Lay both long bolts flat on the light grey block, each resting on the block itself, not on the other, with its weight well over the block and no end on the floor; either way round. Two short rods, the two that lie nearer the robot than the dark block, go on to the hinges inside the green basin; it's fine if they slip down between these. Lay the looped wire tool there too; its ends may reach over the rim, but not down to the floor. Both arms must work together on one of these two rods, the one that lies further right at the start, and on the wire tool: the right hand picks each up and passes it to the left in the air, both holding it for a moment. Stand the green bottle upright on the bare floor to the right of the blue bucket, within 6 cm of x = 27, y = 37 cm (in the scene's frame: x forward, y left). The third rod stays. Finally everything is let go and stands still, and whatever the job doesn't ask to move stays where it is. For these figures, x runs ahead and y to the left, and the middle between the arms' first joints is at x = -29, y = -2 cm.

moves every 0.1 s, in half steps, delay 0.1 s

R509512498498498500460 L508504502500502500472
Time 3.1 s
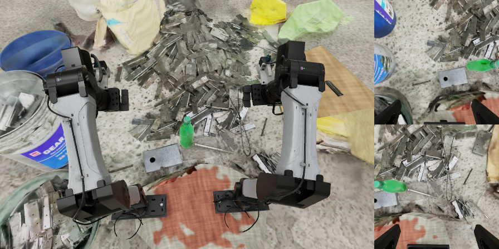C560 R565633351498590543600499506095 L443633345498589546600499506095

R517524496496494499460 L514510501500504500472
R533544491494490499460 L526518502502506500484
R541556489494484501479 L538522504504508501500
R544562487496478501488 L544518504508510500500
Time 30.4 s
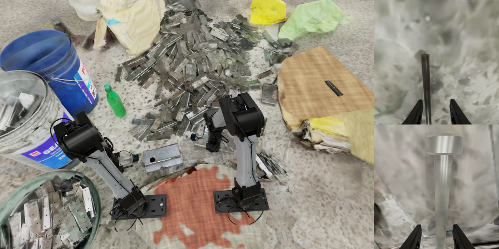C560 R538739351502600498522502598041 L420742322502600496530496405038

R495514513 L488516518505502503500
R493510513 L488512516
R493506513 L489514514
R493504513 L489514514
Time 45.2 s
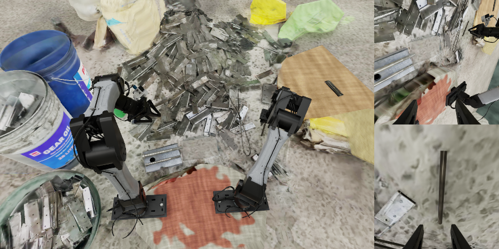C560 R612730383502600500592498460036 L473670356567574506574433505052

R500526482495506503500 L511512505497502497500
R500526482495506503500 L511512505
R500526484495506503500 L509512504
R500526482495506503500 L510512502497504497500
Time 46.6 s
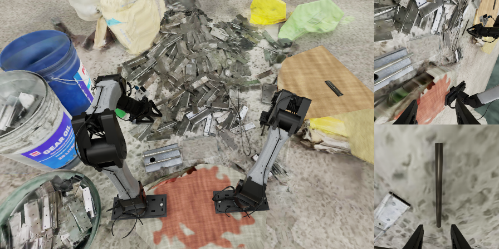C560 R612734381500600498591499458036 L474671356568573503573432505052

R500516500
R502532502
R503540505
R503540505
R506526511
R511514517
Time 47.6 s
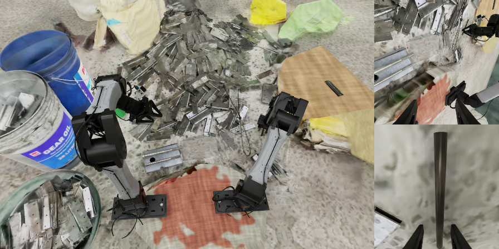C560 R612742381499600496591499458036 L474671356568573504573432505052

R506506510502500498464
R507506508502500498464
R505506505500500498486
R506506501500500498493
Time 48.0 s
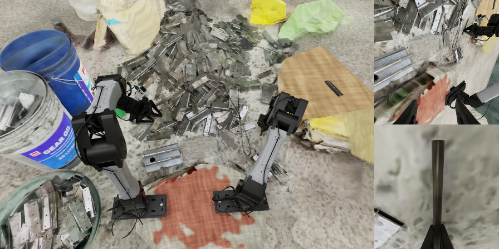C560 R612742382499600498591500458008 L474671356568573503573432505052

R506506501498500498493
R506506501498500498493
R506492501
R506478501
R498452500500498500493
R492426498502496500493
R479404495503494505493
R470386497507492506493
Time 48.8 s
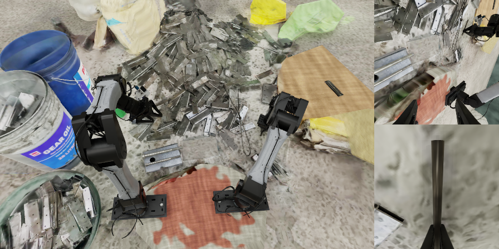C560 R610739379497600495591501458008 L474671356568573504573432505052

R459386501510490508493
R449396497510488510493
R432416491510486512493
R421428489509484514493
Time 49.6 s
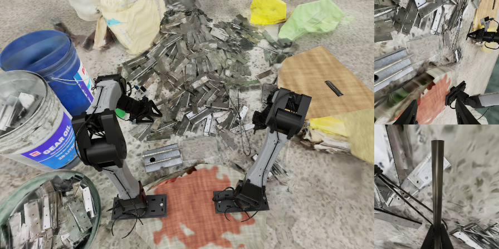C560 R591722373484599498593514465008 L474671356568573504573432505052

R413450495515486514493
R412452499517486514493
R411452503517488514493
R412454501517488516493
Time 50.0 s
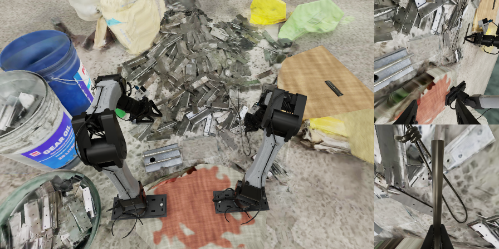C560 R578719369477597499593522472008 L474671356568573504573432505052

R412454501517490516493
R412454499517490516493
R411456497517490516493
R408456498515490518493
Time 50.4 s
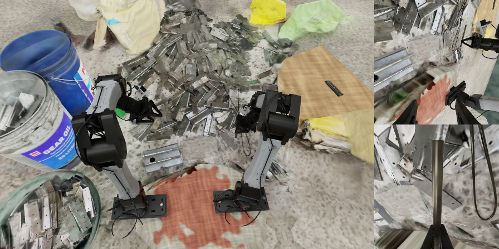C560 R564716365470595500593530478008 L474671356568573504573432505052

R408456498515490518493 L505506503
R408456498514492520493 L509512506
R407456494514492520493 L518522510
R407456494514492520493 L526532512
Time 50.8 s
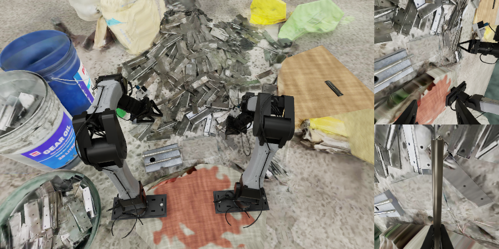C560 R551714362462593500591537483008 L475672357568574504573432503052

R407458494514492520493 L530540511
R405458495514492521493 L530544511494496499500
R405458495512492521493 L528544514496496499500
R405458495512490521493 L527542516
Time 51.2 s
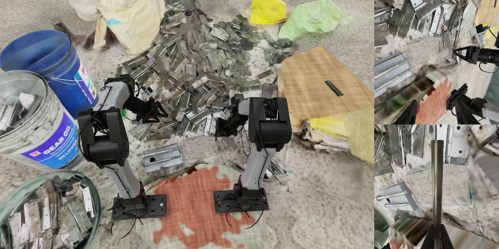C560 R537712358455589499589544488008 L481677359568573503573432503052

R405456493511490523493 L530542515
R406456491511492523493 L530542515
R404456491511492523493 L530544513
R403454493511492523493 L530544513498494500500
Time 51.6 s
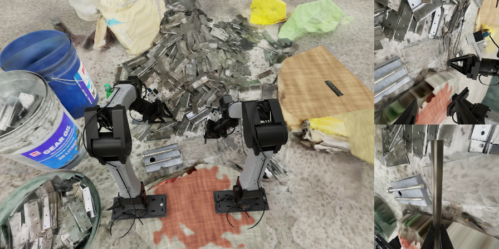C560 R523709353449586496586551493008 L486683362568573503573432502052

R403450495511492525493 L528544512498494500500
R407446496511492525493 L528544512
R409440496511492525493 L528544510
R416438500509492525493 L527542508
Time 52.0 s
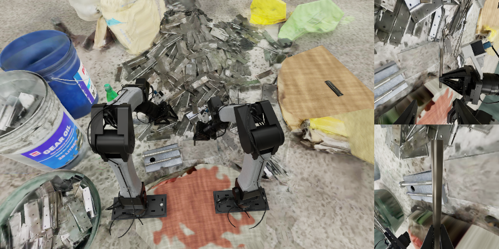C560 R510706350442581494582558497008 L491689364568573503573432503052

R434444504510494521493 L520532504
R447440509510496519493 L520532504
R455436517513496517493 L520534502
R461438520513496517493 L516534500
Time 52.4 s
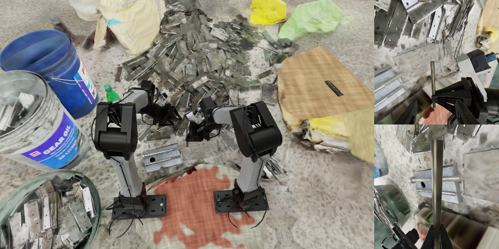C560 R504704348439578491579561497008 L495692364568573503573432503052

R469444520513496515493 L516532500
R476454515512496513493 L512528501
R481458512512496511493 L511528498
R481458512512496509493 L511528496
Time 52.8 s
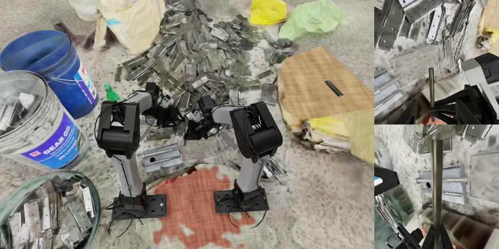C560 R502702349437577492577563497008 L498695365568573503573431503052

R480460514512496509493 L507526497
R480460514512496509493 L505524497
R482460515512496509493 L505524497
R482460515512496509493 L505524495
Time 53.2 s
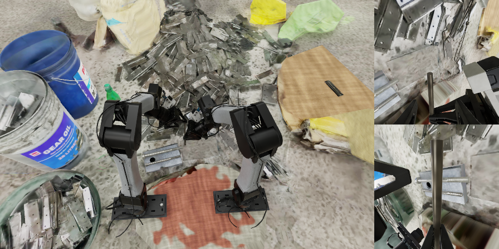C560 R502702349437577492577563497008 L500697365569573503572431504052

R482460515512496509493 L503522495
R482460515512496509493 L499518494
R482460515512496509493 L495516495
R483464511510496508493 L493516494
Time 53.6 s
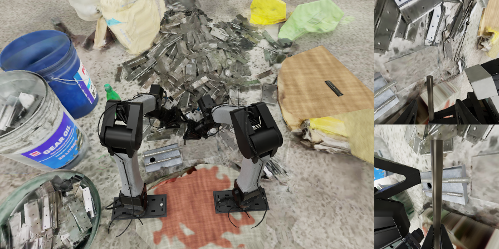C560 R501700350436576493576564499008 L501698365569572503572431504052

R489476506507496506493 L493516492
R496492501 L493516492
L493516492
L493514492
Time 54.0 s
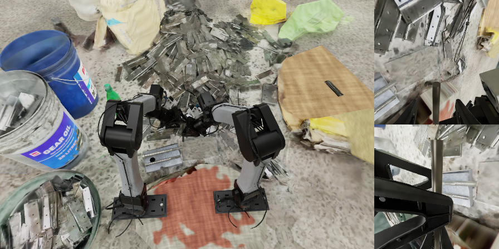C560 R500697351434575495575566501008 L501698365569572504572431504052

L493514492
L493514492
L493514492
L493514492
L495512495
L496508499
L496506501
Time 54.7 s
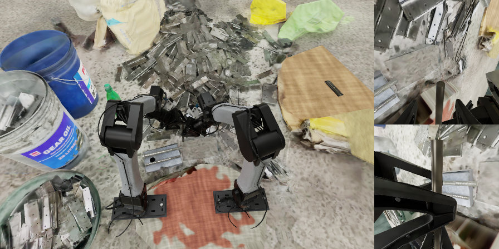C560 R500697351434575495575566502008 L500699364568573503573431505052

L496506501
L496504499
L496504499
L496504499
L498504502
L496504501
L498504500
L498504500
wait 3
L502498500
L506494501
L506494501500500500460
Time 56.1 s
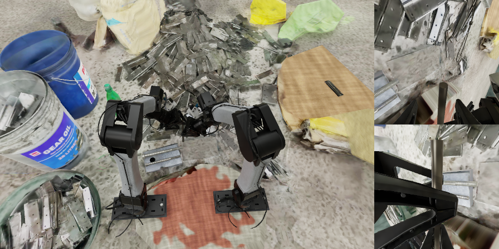C560 R500697351434575495575566503008 L500700364568573503573432506052

L506494501500500500460
L503494503500500500466
L499496504502500502487
L497496505502498502492
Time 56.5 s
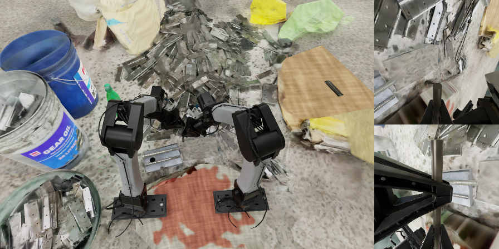C560 R500697351434575494575566502008 L501699364569573502573431505009

L497496505500498502493
L497496505500498502493
L497496505
L497496505
L497496505
L497496505
L497496505
L499496506
R500500502500500500537 L499496506
R500498500500500500537 L499496506
R500500500500500500526 L499496504
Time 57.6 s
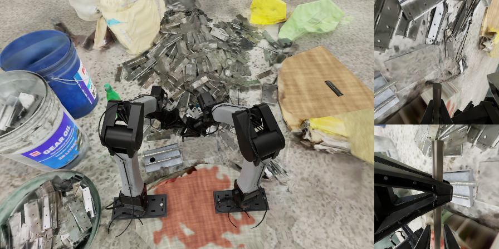C560 R499696351434575495574567503043 L501700364567574503574433505009

R503502497 L503494505
R511496496 L489492502502500500493
R517490496 L475492501
R528478496 L452488485501500504493
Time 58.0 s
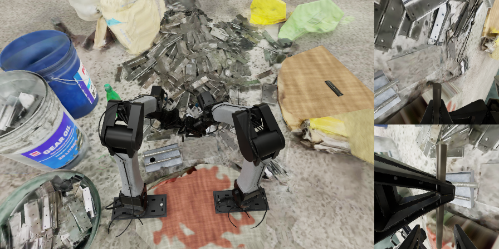C560 R499696352433574495574567504044 L500700364566575503575434506009

R538470494 L434482475503498507493
R548468494499502496500 L425476459504498509493
R551472491501502494500 L425466449506500510493
R554482489502500490514 L426460445506502510493
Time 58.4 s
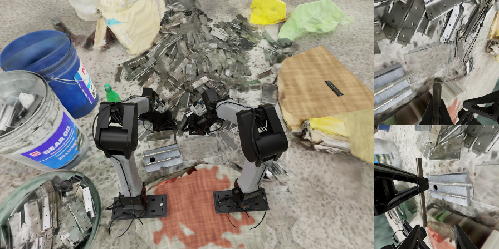C560 R505692353433574497574567503044 L488700360562578505578438511009

R554492489503500488514 L429464443506502511493
R557504492503502486508 L430468437504504511493
R561512495504504482500 L431472432502504511493
R564520496506504481500 L431470432502504511493
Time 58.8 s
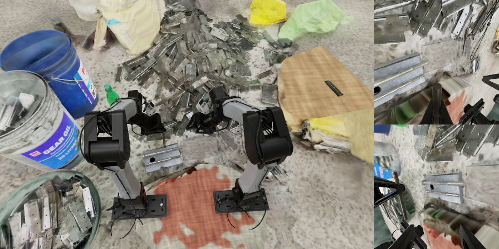C560 R512691355435576500576565503058 L476696353557582508581443512009

R567528492507504479500 L431472432502504511493
R568532490505504477500 L432472430499504512493
R567534492507504477500 L434472430499504512493
R566532496509504477500 L434474428500504510493
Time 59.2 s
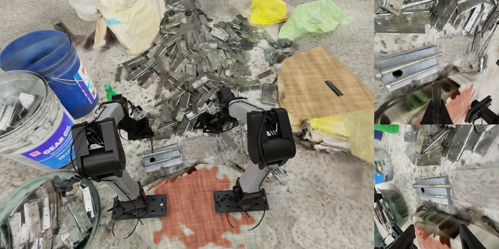C560 R520694356440580505580560503058 L463693345550586509585449515009

R566532496509504477500 L437476425500504510493
R566530498511504478500 L437478425498504510493
R566530500511504478500 L439480425498506510493
R566530500511504476500 L441484425498506510493
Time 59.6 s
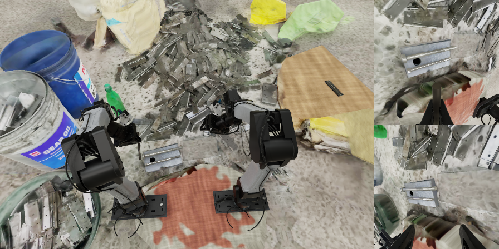C560 R528698358446584510584554504058 L451690337544589511587454518009

R566530500511504476500 L443486424498506510493
R566530500511502478500 L443488422498508510493
R567530501511502478500 L445488424498508510493
R567530501511502478500 L445490424498508510493
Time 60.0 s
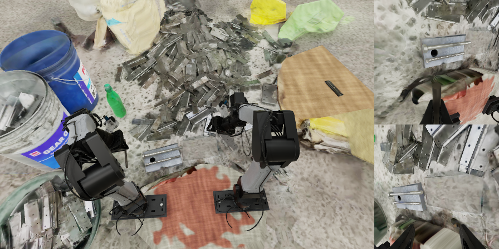C560 R537702360453587517588547505058 L438689328538592511589461521009

R564532500511502478500 L447490427498508510493
R564534498509502477500 L447490427498508510493
R564534498509502477500 L446488429498508510493
R564536498509502477500 L443486432499508512493
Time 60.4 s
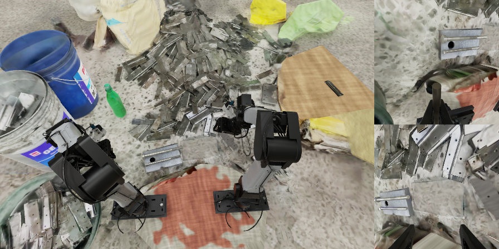C560 R545705362459588524591540507058 L427690317533594510591466524009

R564540496507502477500 L440484438499508512493
R562542495507502479500 L437484441499508512493
R564544496505502479500 L437486443500508510493
R562544495505502479500 L439492442498506510493
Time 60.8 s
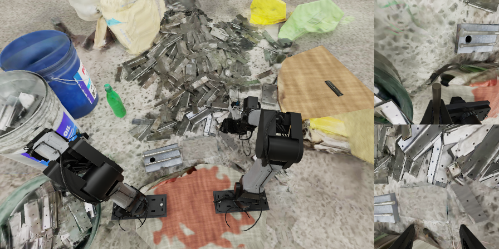C560 R554708364466589531594533508058 L415688308524596510593474527009

R562542495505502479500 L439494443498506508493
R561542495507502479500 L436492447498506510493
R562542495507502479500 L431492450500506510493
R562542495507502479500 L429492451499506512493
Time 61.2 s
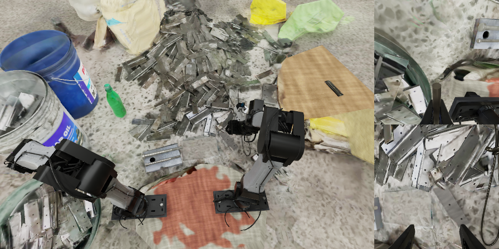C560 R562712366473589536596526508058 L404688299520598508593479529009

R562542495507502479500 L429494451499506512493
R561540495507502479500 L424494453499506512493
R561540495507500479500 L424494453499506512493
R558540496506500481500 L424494455499504514493
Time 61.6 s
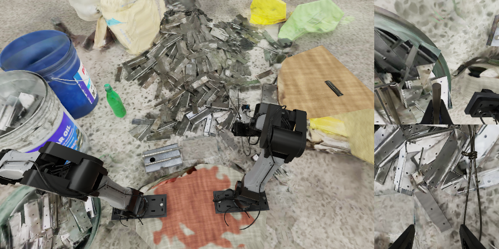C560 R570716367480588542598518508058 L391688291514599507594484531009

R556542496506500481500 L424494455499504514493
R552544495506500481500 L428496455499504514493
R544544493506500481500 L433500461499504512493
R532536493503502484500 L453502471500504510493
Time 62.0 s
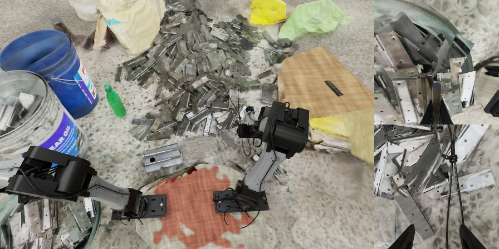C560 R578721369486587547599511510058 L380689283508600506594491533009

R526534493503502484500 L462502477500504508493
R522532493503502486500 L465500480500504508493
R521534488501502488500 L463500482500504508493
R520532486500504490500 L467500482500502508493
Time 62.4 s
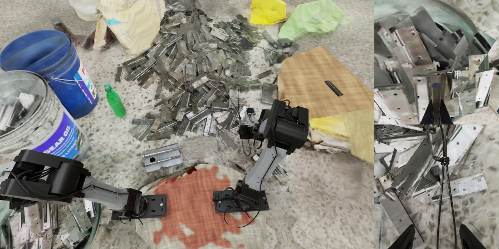C560 R580724371489585551599506511058 L374690280504600505594494533009

R518526485498504491500 L474498486501504506493
R514526485498504491500 L484502490501502506493
R510526484498504491500 L489506495501502506493
R508530481495504493500 L493512496
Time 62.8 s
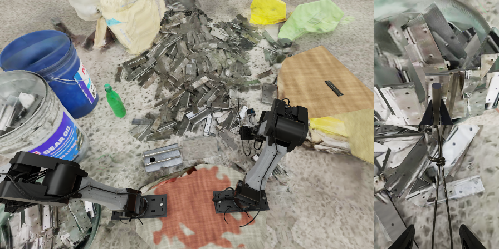C560 R582726372491584554599503511058 L371691279502600504594497533009

R506530481495504493500 L498516498
R506528481495504493500 L502518498
R504522480495504495500 L502514498
R505520479493504494500 L504510499
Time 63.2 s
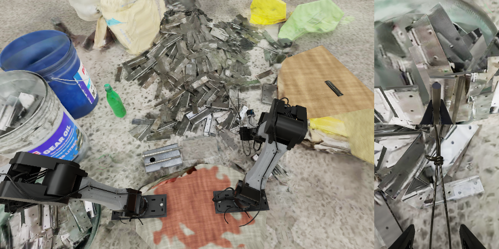C560 R582727372493583555599502511058 L370692278500600504594499533009

R505518479493504496500 L504506499
R505518477493504496500 L507506497
R503520476493504496500 L507506497
R501520476491504496500 L509506498
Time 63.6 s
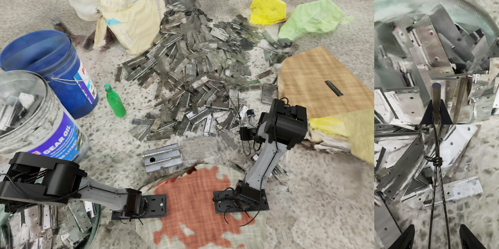C560 R582727372493583555599501511058 L370692278499600504594499533009

R501520476490504498500 L509504498
R504520474490504498500 L509504498
R504520474490504498500 L509504498
R502520474490504498500 L509504498
R501520476490504498500 L509504498
R501520476490504498500 L509504498
R502520474490504498500 L509504498
R502520474490504498500 L506504499
R502520474490504498500 L504502501
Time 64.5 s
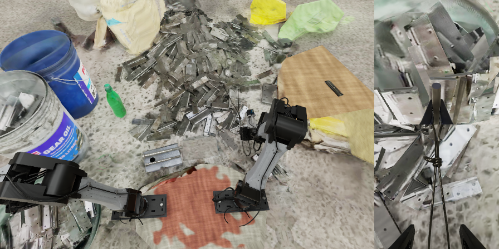C560 R582727372493583555599501511058 L371693278500600504594498533009

R501520476490504498500
R502520474490504498500
R501518478492504498500
R500516480492504498500
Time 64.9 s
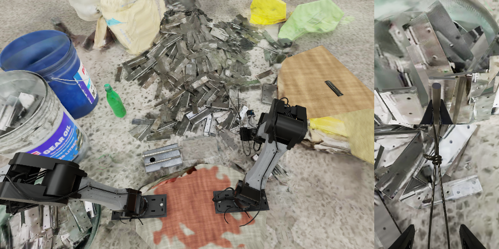C560 R582728372494583555599500511058 L371693278501600504594498533009

R500516482492504498500
R502514482494504499500
R502514482494504499500
R502514482494504499500
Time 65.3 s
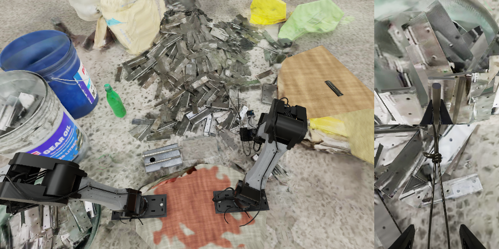C560 R582728371494584554599500510058 L371693278501600504595498533009

R501514484494502499500
R501514484494502499500
R501530488494502499500 L502506498
R499546494494502499500 L505514497
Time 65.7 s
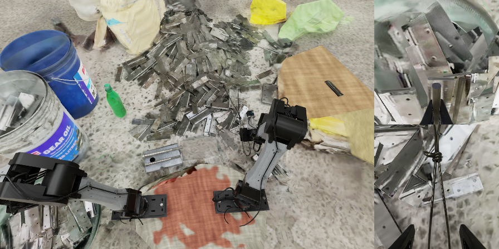C560 R582729371494584554599500510058 L371694278501600504595498533009

R500552498 L507516495
R505544505 L503514497
R508526512 L498508498
R508518512 L498508498
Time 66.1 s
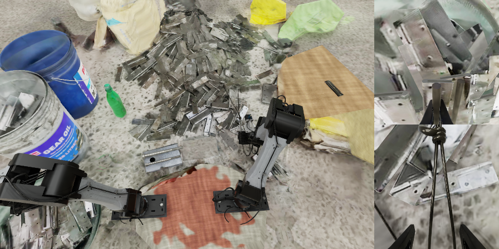C560 R582737370493585552599502510058 L372696278502600505594497533009

R505514507 L498510498
R503514505501500496500 L498510498
R502514502 L498510498497500503518
R502512500 L498510498498500502518
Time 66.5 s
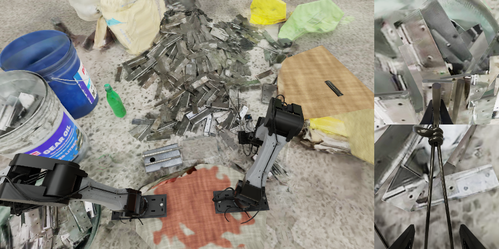C560 R583738372494585553599501510058 L373696278501600505594497533011

R500510498 L498508498498500502514
R500506498 L489508494497500505500
R500506498498500498460 L488508491495500505500
R500506498497500497460 L490508492495500505500
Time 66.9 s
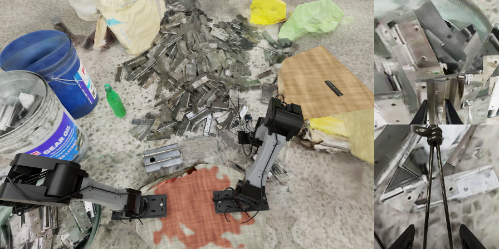C560 R583738372494584553599501510040 L374696278503600507594495533025

R500506498497502497461 L490508492495500505500
R501508496496502499468 L490508492495500505500
R499508496496502499468 L490508492495500505500
R499508496496500499468 L490508492495500505500
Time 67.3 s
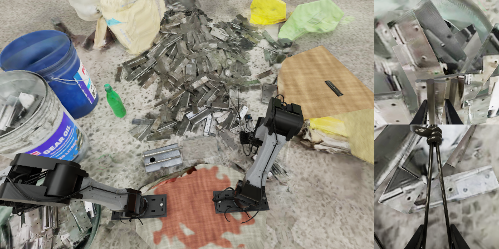C560 R583738372494584553599500511033 L374696278503600507594495533025

R499498496 L489494494495500505500
R499490496 L489480494495500505500
R497474495 L502468500495496505500
R497458495 L512454511494494507500
R493446494498496500490 L532448523495490505526
R489440495500492498490 L550448532495486503526
R481444492498488498490 L569464540496482499514
